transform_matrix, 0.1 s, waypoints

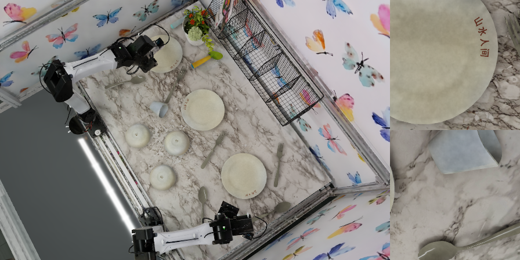R 261 -406 168, 15 4 -99, -84 -51 -15, 93. L 378 330 149, 47 13 -87, 10 -99 -9, 42. Camera 197 -303 1445, 13 20 -97, 84 -54 0
right matrix: 0.515 -0.844 0.151 0.261 -0.856 -0.515 0.045 -0.406 0.040 -0.153 -0.987 0.168; gripper: 0.093
left matrix: 0.877 0.098 0.470 0.378 0.042 -0.991 0.128 0.330 0.478 -0.093 -0.873 0.149; gripper: 0.042

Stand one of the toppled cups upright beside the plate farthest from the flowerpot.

right matrix: 0.375 -0.916 0.143 0.268 -0.927 -0.368 0.074 -0.413 -0.015 -0.161 -0.987 0.165
left matrix: 0.916 0.146 0.373 0.324 0.118 -0.988 0.095 0.341 0.383 -0.043 -0.923 0.173; gripper: 0.044
